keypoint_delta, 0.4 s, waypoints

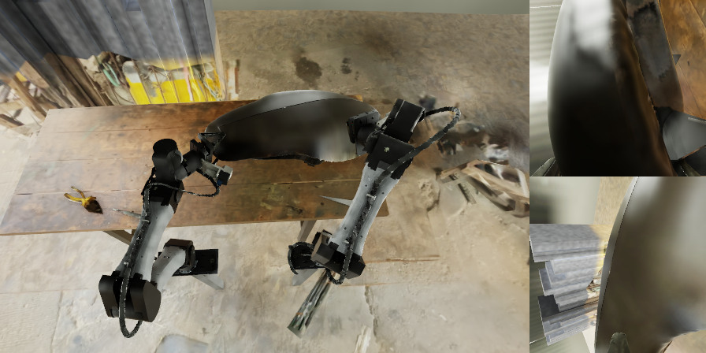R 234 601 470, -22 56 80, 27 82 -50, 0. L -133 697 469, 67 21 71, -21 97 -10, 79. Camera 989, 0 89 46, 100 0 0

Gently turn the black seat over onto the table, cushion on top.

R500500500500500500500500500 L435577532540420496523491449
